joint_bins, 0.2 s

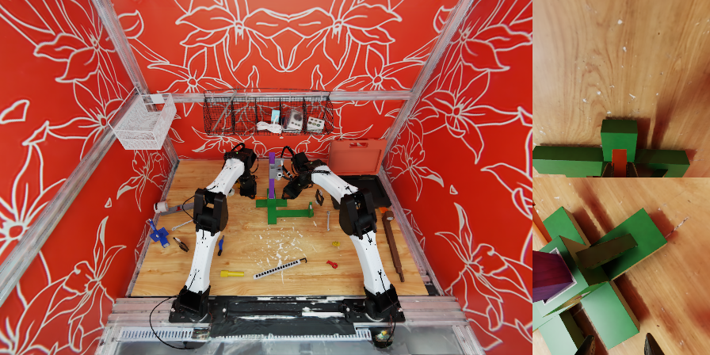R joints 25 137 121 -56 -23 -28, 458 -23 62, 9 47 -88, 84 -51 -19, 34. L joints -17 138 129 -79 11 -108, 446 132 68, -2 -20 -98, 100 2 -3, 10. Camera -138 59 881, 65 1 -76, 0 -100 -1

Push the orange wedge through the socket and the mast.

128 128 128 128 128 128 89 128 128 129 127 128 128 0
